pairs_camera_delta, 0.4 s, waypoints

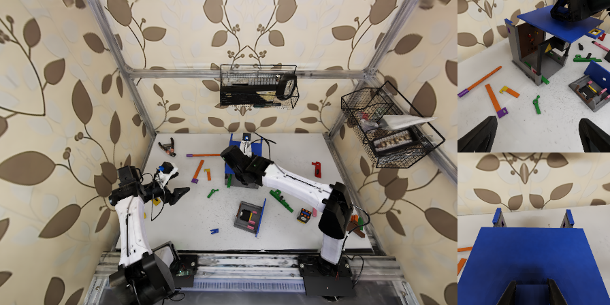R 70 5 821, 11 -37 92, 99 11 -8, 26. L -188 115 739, 71 -17 69, 63 59 -50, 85. Camera 889, -1 -63 -78

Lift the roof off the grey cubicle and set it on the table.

R: position x=+104 y=-66 z=-48 rotation rx=-2.6 ry=+0.6 rz=+1.9 grip=-26 | L: position x=+0 y=+0 z=+0 rotation rx=+0.0 ry=+0.0 rz=+0.1 grip=+1
